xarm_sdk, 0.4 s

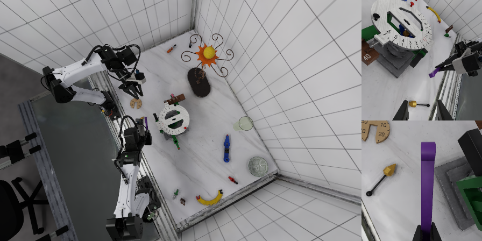R 160 15 117, 36 43 -83, 87 -46 14, 10. L 219 189 224, 13 -85 -50, -74 -42 52, 32. Camera 297 -149 976, 8 16 -98, 89 -45 0
right.set_servo_cartesian([160.3, 15.1, 117.1, 170.4, -33.2, 67.3])
right.set_gripper_position(83)
left.set_servo_cartesian([218.9, 188.6, 223.7, 133.9, -43.7, -24.9])
left.set_gripper_position(278)

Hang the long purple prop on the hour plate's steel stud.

right.set_servo_cartesian([185.0, 75.3, 158.3, 175.3, -51.8, 46.3])
right.set_gripper_position(0)
left.set_servo_cartesian([216.8, 187.6, 218.7, 133.2, -43.2, -24.5])
left.set_gripper_position(276)
